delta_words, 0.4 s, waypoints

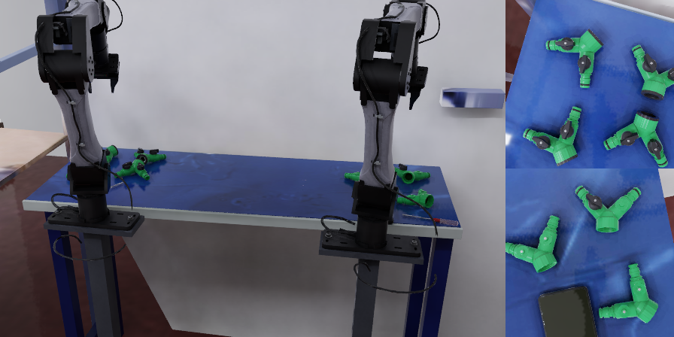R 359 362 1256, 16 90 40, 92 1 -38, 40. L -400 358 1392, -11 87 48, 99 4 15, 54. Camera 610, 0 39 92, 100 0 0

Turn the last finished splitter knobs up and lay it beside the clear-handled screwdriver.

R near 1 tipaway 0 open 1 L right 12 down 5 near 11 tipnear 3 cw 4 tipright 2 open 1
